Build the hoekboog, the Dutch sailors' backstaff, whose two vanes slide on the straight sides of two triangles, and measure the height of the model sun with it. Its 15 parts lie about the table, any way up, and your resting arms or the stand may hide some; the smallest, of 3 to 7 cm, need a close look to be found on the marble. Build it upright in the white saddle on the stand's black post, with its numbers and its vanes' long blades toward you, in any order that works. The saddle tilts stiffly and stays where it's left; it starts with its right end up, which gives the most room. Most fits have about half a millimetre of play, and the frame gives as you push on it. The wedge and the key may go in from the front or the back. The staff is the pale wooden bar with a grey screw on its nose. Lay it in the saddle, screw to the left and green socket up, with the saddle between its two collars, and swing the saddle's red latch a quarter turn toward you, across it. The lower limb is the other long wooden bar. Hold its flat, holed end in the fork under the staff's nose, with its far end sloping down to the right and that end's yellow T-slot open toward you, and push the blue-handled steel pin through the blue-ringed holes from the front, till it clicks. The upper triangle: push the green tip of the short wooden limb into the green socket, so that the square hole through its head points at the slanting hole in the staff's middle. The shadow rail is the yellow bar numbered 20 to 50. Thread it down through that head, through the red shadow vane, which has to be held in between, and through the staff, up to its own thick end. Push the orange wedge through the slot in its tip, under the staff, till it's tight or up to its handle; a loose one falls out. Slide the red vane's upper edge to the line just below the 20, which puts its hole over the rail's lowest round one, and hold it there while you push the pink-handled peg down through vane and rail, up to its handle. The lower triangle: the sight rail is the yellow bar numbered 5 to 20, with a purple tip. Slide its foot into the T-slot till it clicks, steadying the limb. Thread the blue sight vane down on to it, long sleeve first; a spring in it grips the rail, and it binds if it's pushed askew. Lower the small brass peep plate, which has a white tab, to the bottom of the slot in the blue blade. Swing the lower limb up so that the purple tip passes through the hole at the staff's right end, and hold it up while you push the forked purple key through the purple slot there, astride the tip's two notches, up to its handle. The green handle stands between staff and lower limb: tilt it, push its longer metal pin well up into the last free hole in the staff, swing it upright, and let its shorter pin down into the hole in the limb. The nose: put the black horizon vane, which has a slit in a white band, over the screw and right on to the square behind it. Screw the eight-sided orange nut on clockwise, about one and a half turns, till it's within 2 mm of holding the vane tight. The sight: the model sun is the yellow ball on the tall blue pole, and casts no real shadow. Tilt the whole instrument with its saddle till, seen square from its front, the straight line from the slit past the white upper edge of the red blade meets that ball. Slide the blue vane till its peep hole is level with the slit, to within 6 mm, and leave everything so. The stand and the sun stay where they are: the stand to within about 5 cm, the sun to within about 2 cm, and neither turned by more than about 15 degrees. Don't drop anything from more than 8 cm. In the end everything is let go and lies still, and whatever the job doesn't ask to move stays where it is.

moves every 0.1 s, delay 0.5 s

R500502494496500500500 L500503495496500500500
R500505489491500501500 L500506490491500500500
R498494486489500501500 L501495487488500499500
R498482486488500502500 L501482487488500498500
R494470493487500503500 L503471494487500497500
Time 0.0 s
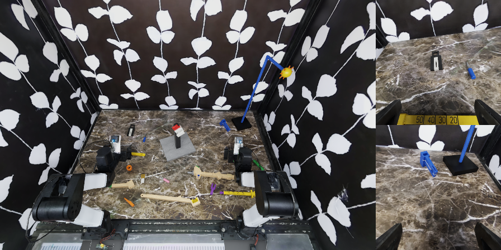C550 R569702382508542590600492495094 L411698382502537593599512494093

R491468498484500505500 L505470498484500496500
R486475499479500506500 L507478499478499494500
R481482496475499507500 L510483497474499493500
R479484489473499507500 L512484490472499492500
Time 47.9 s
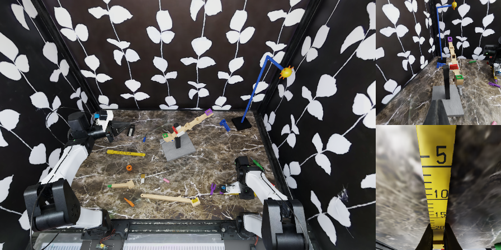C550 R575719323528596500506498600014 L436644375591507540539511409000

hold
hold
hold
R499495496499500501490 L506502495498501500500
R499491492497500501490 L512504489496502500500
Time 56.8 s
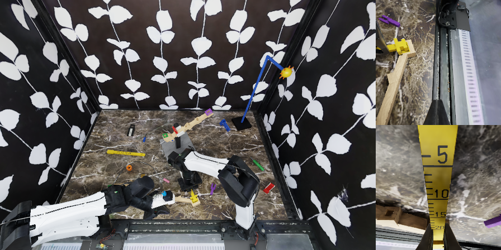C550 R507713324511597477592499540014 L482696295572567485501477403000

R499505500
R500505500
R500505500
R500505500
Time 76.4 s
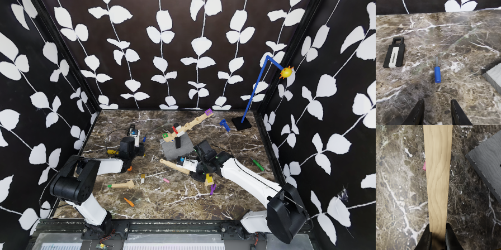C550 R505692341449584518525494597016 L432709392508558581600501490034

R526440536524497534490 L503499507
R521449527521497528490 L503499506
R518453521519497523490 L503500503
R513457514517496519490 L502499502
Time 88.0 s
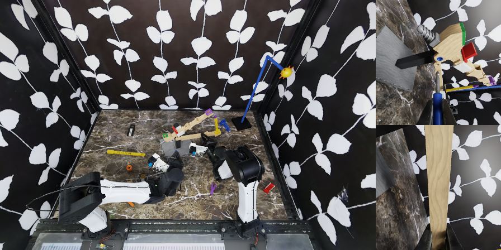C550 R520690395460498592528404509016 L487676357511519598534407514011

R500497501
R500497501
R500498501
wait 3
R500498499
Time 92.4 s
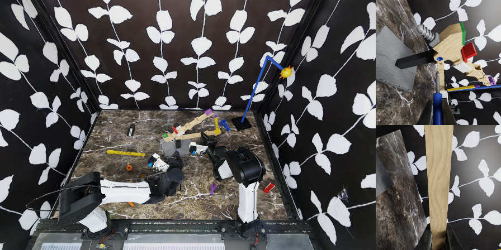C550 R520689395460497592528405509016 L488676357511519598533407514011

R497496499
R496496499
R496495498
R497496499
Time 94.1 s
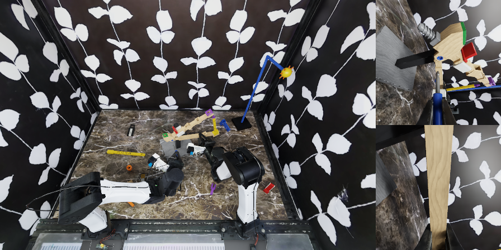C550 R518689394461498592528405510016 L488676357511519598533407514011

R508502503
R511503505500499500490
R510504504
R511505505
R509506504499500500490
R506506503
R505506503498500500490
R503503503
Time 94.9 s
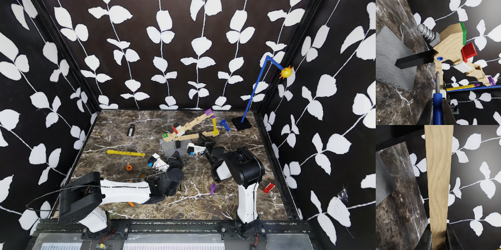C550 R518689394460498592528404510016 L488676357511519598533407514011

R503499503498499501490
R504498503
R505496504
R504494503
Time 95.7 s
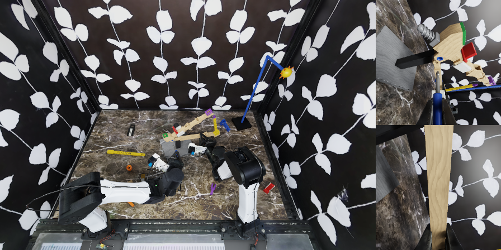C550 R519690394461500592527404512016 L488676357511519598533407514011

R503495503
R501497502
hold
hold
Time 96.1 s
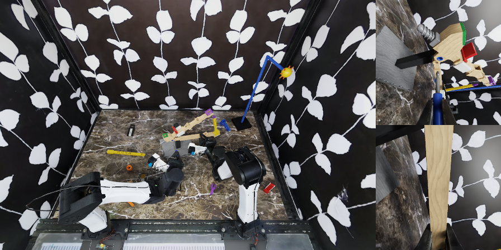C550 R519690394460501592527405512016 L488676357511519598533407514011

hold
hold
R501500499
hold
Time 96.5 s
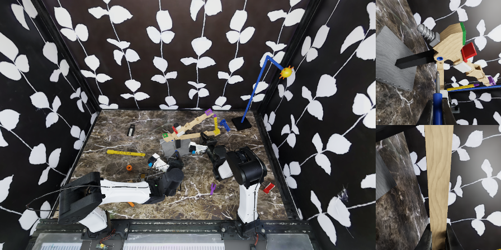C550 R520689395460499592528405512016 L488676357511519598533407514011

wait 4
R500499498
R498499497
R497499497
R497501497
R497503497
R495504496
R494504496
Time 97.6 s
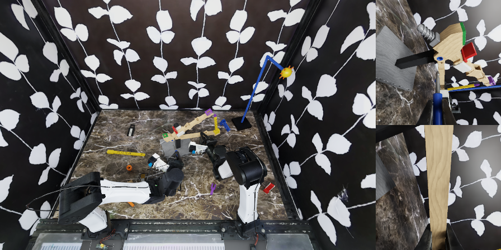C550 R520688395460499591529405511016 L488676357511519598533407514011

R494504496
R495504496
R496504496
R496505497
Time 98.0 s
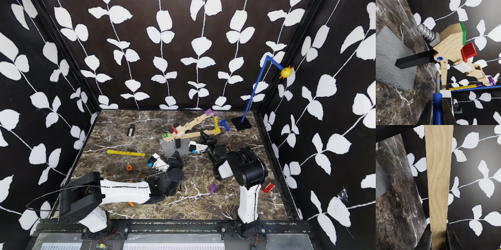C550 R519687395460497591529405510016 L488676357511519598533407514011

R497506497
R498506498
R499506498
R499506498
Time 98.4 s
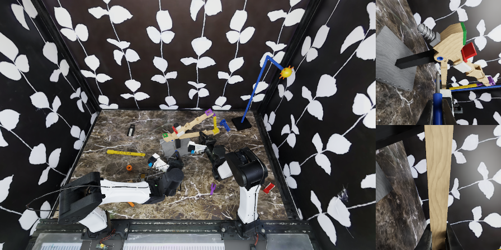C550 R518686394459497591529405510016 L488676357511519598533407514011

R499506498
R499505498
R500505498
R500503499
hold
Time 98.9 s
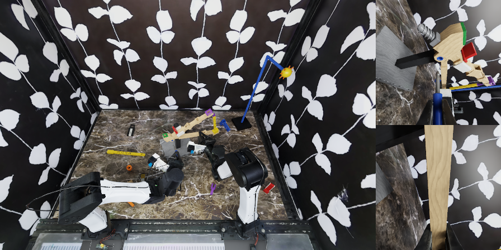C550 R517686394459497591529405510016 L488676357511519598533407514011

hold
hold
R499501500501500500490
R498501500502500499490
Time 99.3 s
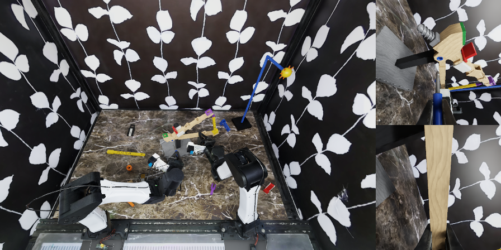C550 R517687394460499592529405512016 L488676357511519598533407514011

R496500499
R494499498
R495499499
R495498499
R496497499
R497497500
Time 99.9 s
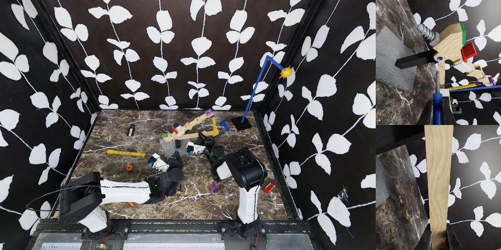C550 R517687393460499592529405512016 L488676357511519598533407514011

R498497500
R500497501
R500498501
R500497501
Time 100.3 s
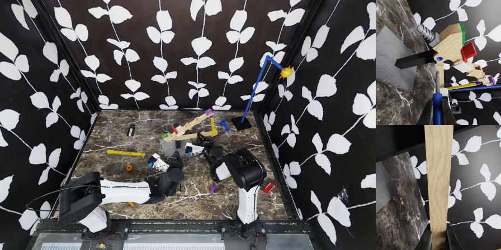C550 R515687393460499592528405511016 L488676357511519598533407514011

R500497501
R500498501
R500498501
R500497501
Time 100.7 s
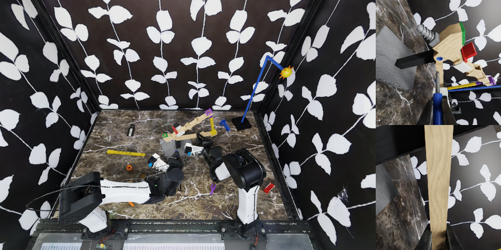C550 R514687392460499592528405511016 L488676357511519598533407514011

R499498501
R500498501
hold
hold
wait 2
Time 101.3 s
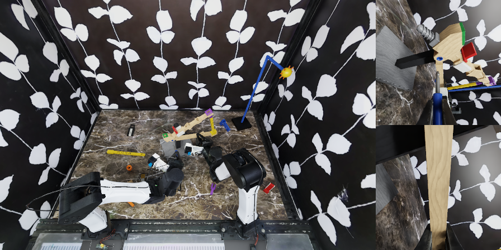C550 R514687392460499592528404511016 L488676357511519598533407514011

hold
L499500504
L498499508
L498499510
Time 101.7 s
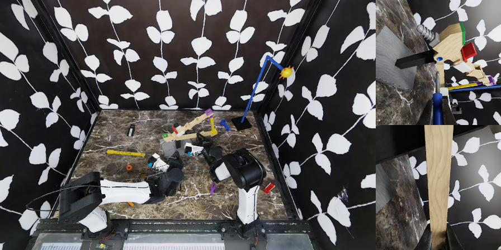C550 R514686392460498592528404510016 L488676357511519598533407514011

L497499511500501500490
L497499513
L497499513
L498500512
L499500508
L500500506
L500501505
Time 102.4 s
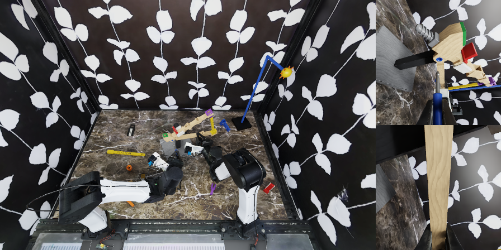C550 R514686393460498592528404510016 L487676359512519597534407514011

L499501505
L499501505
L499501505
L499501504
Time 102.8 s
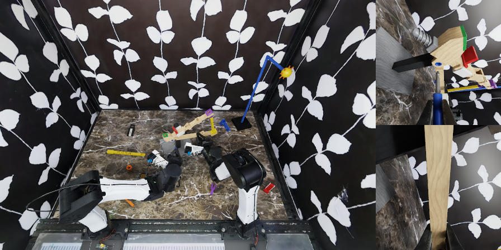C550 R514686393460498592528404510016 L487676361513519597534407514011

L500501502
L501501501
L501502501
L501501501
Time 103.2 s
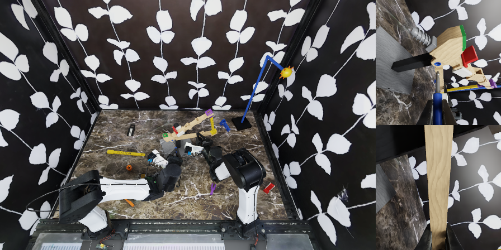C550 R514686393460498592528404510016 L487676361513519597534407513011

hold
hold
hold
hold
hold
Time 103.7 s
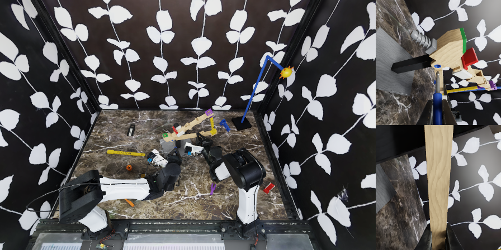C550 R514686393460498592528404510016 L486676362513519597534407513011

L500501501
L499501503
L498501504
L498500505
L499499504
L499499504
L500499504
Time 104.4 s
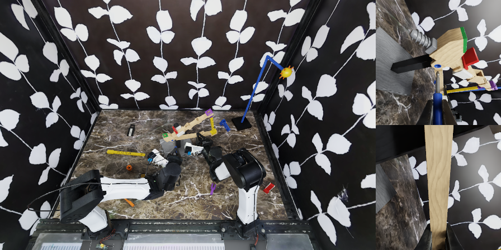C550 R514686393460498592528404510016 L487676362513519597534407514011

L499499505
L500499505
L499499505
L499500504
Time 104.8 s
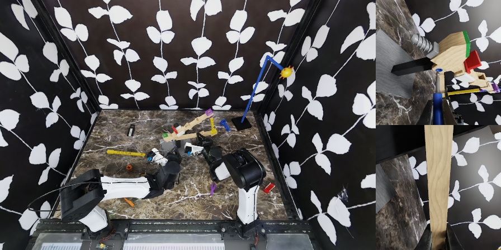C550 R514686393460498592528404510016 L486676364512519597534407514011

L498500504
L499500503
hold
hold
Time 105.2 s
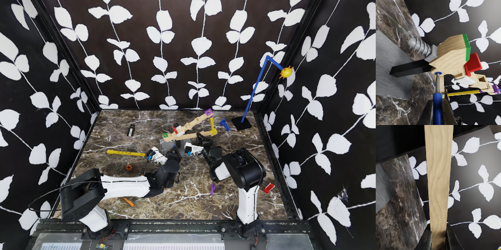C550 R514686393460498592528404510016 L485676365512519597534407514011

hold
hold
L499500500500502499490
L499499500499503499490
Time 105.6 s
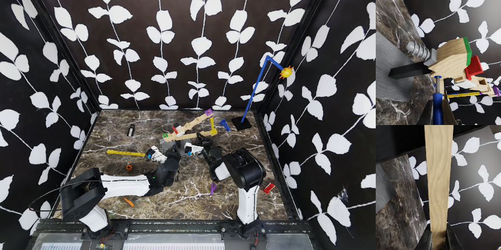C550 R514686393460498592528404510016 L485676367512519597534407514011

L497499503499503499490
L496499505
L495499505
L500500500500500500490
hold
L499500500
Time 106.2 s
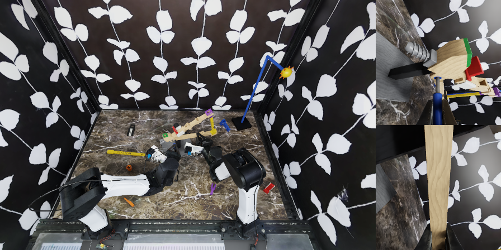C550 R514686393460498592528404510016 L485676367513519597534407514011

hold
L492498506500499499490
L485497511500498499490
L479496517501495499490
L473495523501493499490
L474495519501492500490
L471495518502489501490
L473495514502489501490
L473495514502489501490
L473494514502489500490
L473495513502489500490
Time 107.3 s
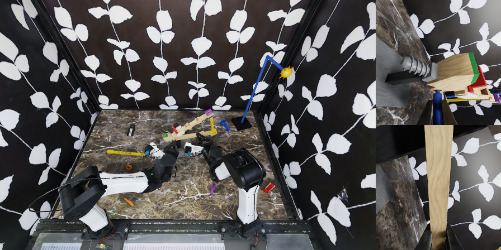C550 R514686393460498592528405510016 L483676371514519597532406514011

L479496511502491500490
L484496508501493499490
L487497507501495499490
L489498506501496499490
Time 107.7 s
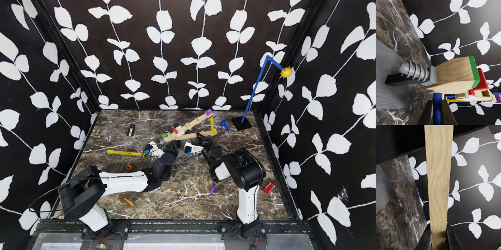C550 R514686393460498592528405510016 L482676372514519597533407514011

L489498506500496499490
L492498504500497499490
L494499503500498499490
L497499501500500499490
L499500500499501499490
L500500500
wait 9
L500500500
L500500500500500500519
L500500500501500500519
L500500500501500500515
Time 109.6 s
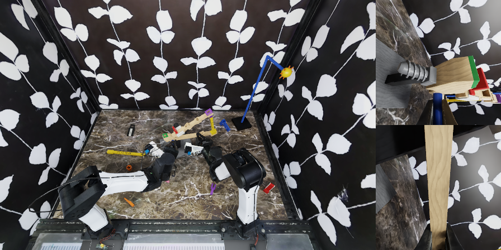C550 R514686393460498592528405510016 L483676372515520597533407514011

L502499498
L502499498
L502499498
L502499498
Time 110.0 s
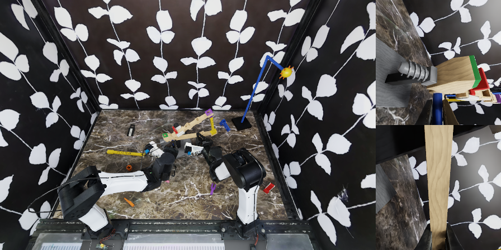C550 R514686393460498592528405510016 L482676372516520597533407514020

hold
hold
L500502498
L500503498
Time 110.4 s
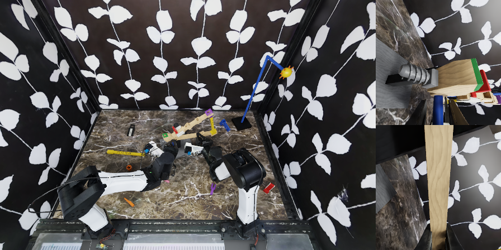C550 R514686393460498592528404510016 L482676372515520597533407514028

L499504498
L499504499
L499503499
hold
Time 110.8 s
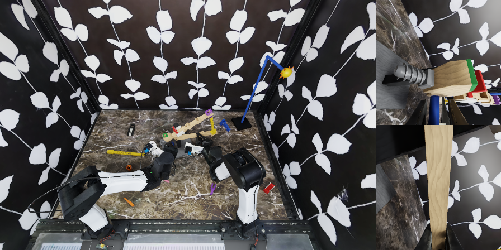C550 R514686393460498592528404510016 L482675373516519597531406513028

hold
hold
hold
R499505499496500505514
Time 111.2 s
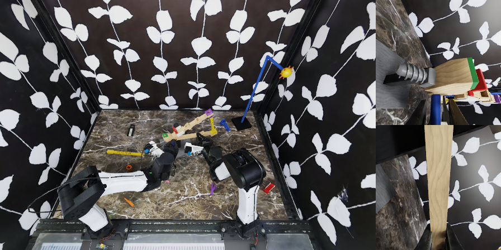C550 R514686393460498592528404510016 L482675372516519597532406513028

R499511498491501509500
R495517496487500515500
R492522496485500519491
R493518497489500516491
R493516497490500514500
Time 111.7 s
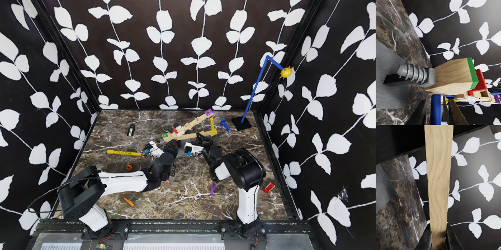C550 R514686393460498592528405510016 L482675372515519597532406513028

R494510498493500513500
R495508498494500512500
R495507499495500511500
R496505499496500509512
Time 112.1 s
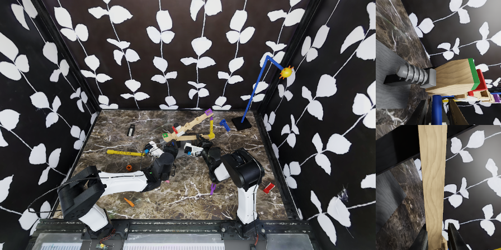C550 R513691391459503591538410520022 L482675372515519597532406513028

R496504500497500508512
R495505500497500507507
R495505499497500505500
R495504499498500504500
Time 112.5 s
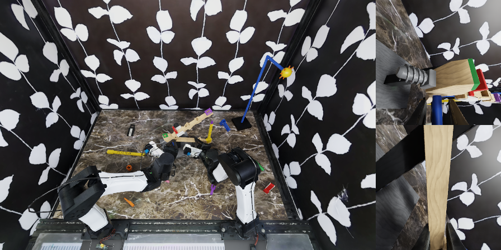C550 R511696390458507590546416528020 L482676372515519597532406513028

R496502500
R497503501
R497502501
R497501501
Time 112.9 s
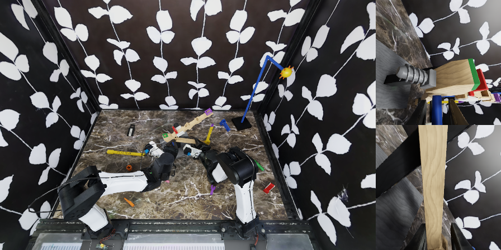C550 R510698390457507590550419531032 L482676372515519597532406513028

R497499501
R497499501
R498499501
R499499501
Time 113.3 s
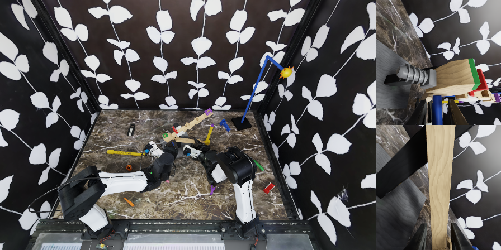C550 R510699390457508590551420531032 L482676372515519597533406513028

R499499502
R499499501
hold
hold
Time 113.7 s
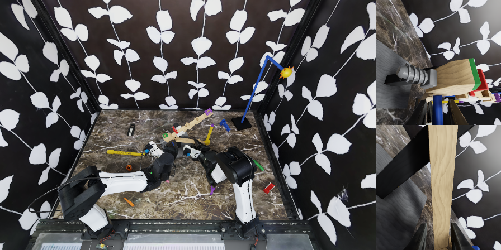C550 R509699390457508590552421532032 L482676372515519597533406513028

hold
R502499496 L498500498
R503498493501500500500 L496499495500499500500
R508499486499500501500 L495496487
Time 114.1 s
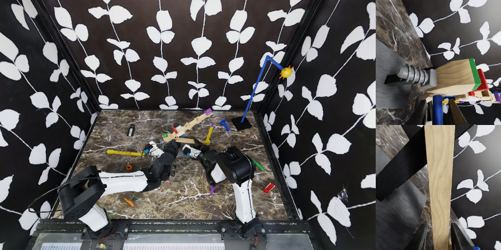C550 R509699390457507590553421531032 L482676372515519597533406513028

R512501480496500502500 L494489480502499499500
R519501482492501505511 L493480475505502500500
R524500487488501508511 L492475474508504502500
R531499498484504513507 L489470482513508506500
R537499506481505516500 L488466488518512509500
R539499507479506518500 L485466494523515513500
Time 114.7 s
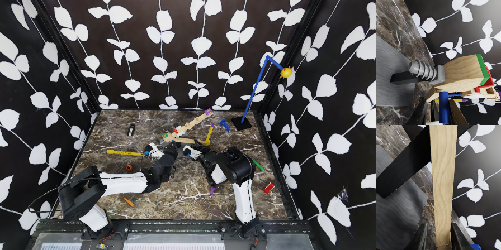C550 R510700388457508590553422532032 L482678370515521597535407514028

R538501505478506520500 L484464497526518515500
R538501501477506521500 L481465498528520517500
R538502499477507522500 L482464496529522518500
R540501499477508522500 L484464493530524519500
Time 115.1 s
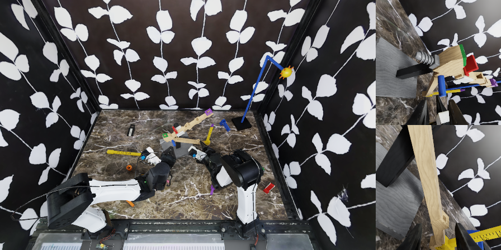C550 R518699386460512591562430536043 L479675362520517596542409507028

R540500499477508522500 L485466491530525520500
R535501507478507517500 L486468488530525520500
R528504513479505512500 L487470486529525519500
R517508524480501505500 L488471485529525519500
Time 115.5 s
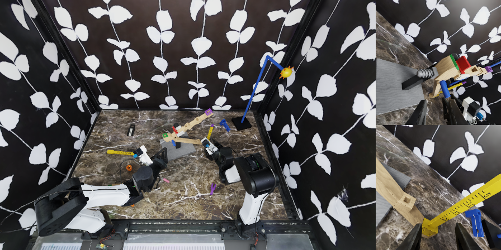C550 R533696389467521592578450538044 L471674361532506595558420486028

R510513529480498500500 L487472484529525519500
R507520531479497498500 L487472483530525519500
R506526528477496497500 L487473481530526520500
R507528523476495496500 L486474481530525521500
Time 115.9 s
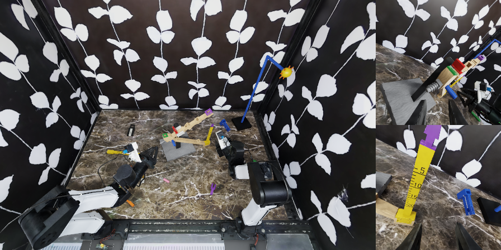C550 R548693393475530592590472534044 L461671362547496588568439461028

R508526521476495496500 L484477482530524522500
R510525518475494497500 L483476487528521521500
R511526515473494497500 L481475491527519520500
R512526511472494498500 L483476496522513515500
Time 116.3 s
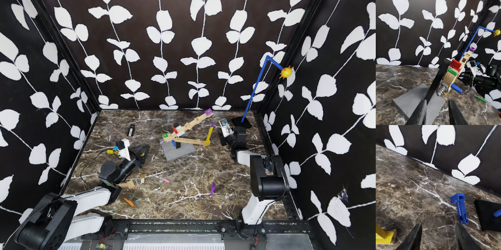C550 R552692407476541588591479535044 L452667362562490578570461440028

R511525508472494498500 L484480500517507511500
R511524501472493499500 L492484498512505507500
R511522496473493500500 L497486497510503505500
R511521489474493501500 L500487497508503504500
